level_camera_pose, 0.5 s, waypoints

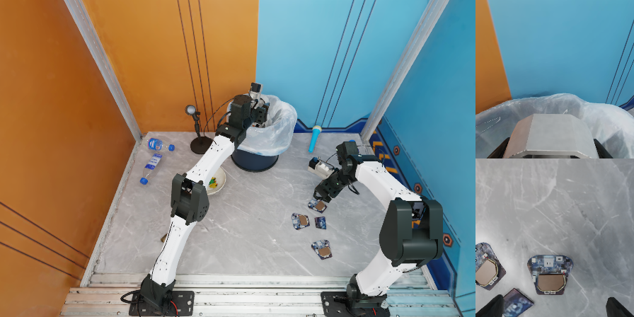R 315 784 485, -23 94 23, 71 0 70, 84. L 81 584 759, 46 14 88, 88 0 -47, 62. Camera 882, -1 77 63, 100 1 0
R579696371477594523571500570084 L520646440546514588588500453062

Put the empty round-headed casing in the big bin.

R579696371477594523571500571083 L519637440546503589589500454021
